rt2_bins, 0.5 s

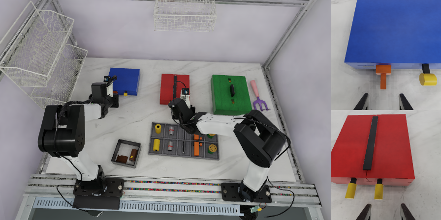R 377 -37 69, 79 3 -61, 2 -100 -2, 34. L 430 316 51, 73 -1 -68, -1 -100 0, 35. Camera -110 45 853, 51 0 -86, 3 -100 2

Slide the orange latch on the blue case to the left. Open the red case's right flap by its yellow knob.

0 129 134 128 129 128 130 164 128 128 128 128 128 128 163
